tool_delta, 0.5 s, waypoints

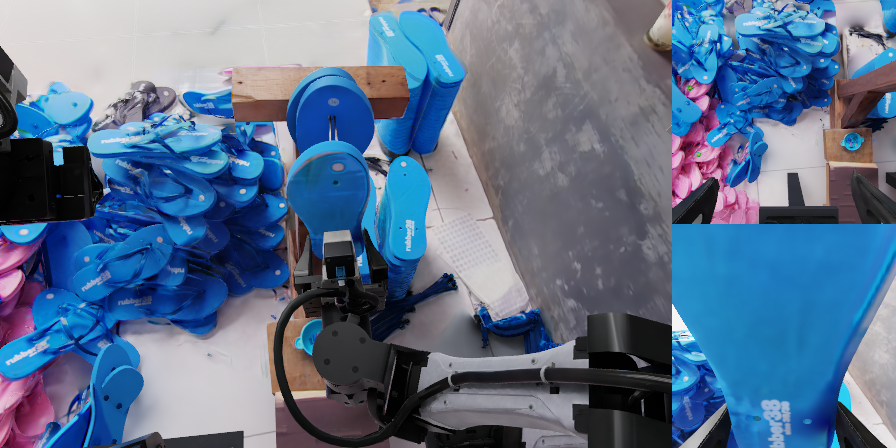R 29 510 242, -8 6 100, 99 -11 8, 70. L -268 371 222, -5 89 45, 99 -1 12, 92. Camera 951, 5 88 46, 100 -5 0

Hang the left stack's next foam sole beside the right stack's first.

R507500500501501503459 L500500500500500500501
